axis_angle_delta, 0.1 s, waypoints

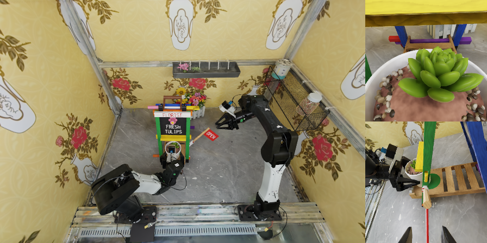R 365 -123 263, -11 90 -42, 96 -1 -27, 31. L 289 124 110, 95 -3 -30, -4 -100 -3, 81. Camera -140 64 889, 65 0 -76, -1 -100 -1

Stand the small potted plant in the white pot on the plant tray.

right position: 0.0 0.0 0.1; rotation: -0.37 0.52 0.77 0.8; gripper: 3.2
left position: 1.0 -0.3 -0.2; rotation: -0.67 -0.71 0.19 2.0; gripper: 7.6
